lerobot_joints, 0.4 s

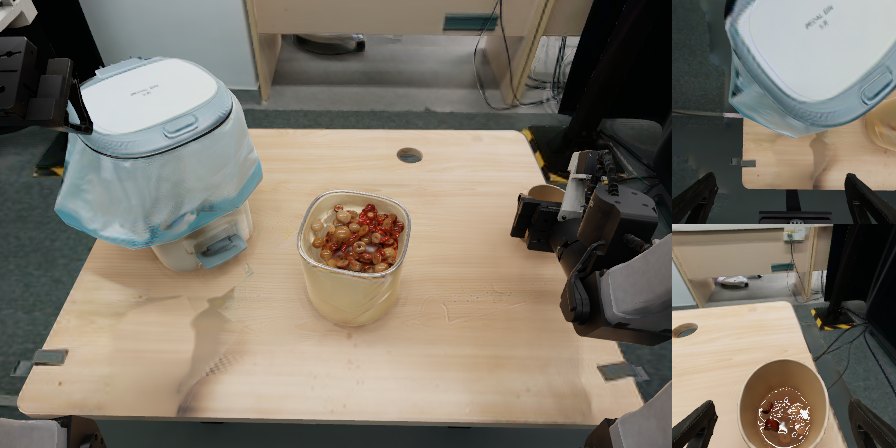R joints -8 96 20 59 0 0, 391 -316 96, 95 -14 -30, -14 -99 0, 92. L joints 13 77 98 -84 6 10, 273 303 316, 46 -1 -89, 2 -100 2, 93. Camera -77 0 568, 67 2 -75, 2 -100 0
{"right_j1.pos": -8.4, "right_j2.pos": 96.2, "right_j3.pos": 19.6, "right_j4.pos": 59.3, "right_j5.pos": -0.2, "right_j6.pos": 0.3, "right_grip.pos": 98, "left_j1.pos": 13.0, "left_j2.pos": 76.9, "left_j3.pos": 98.0, "left_j4.pos": -84.3, "left_j5.pos": 6.3, "left_j6.pos": 10.4, "left_grip.pos": 100}

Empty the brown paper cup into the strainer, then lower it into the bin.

{"right_j1.pos": -8.7, "right_j2.pos": 104.2, "right_j3.pos": 25.0, "right_j4.pos": 61.1, "right_j5.pos": -0.9, "right_j6.pos": -0.1, "right_grip.pos": 88, "left_j1.pos": 13.0, "left_j2.pos": 76.9, "left_j3.pos": 98.0, "left_j4.pos": -84.3, "left_j5.pos": 6.3, "left_j6.pos": 10.4, "left_grip.pos": 100}
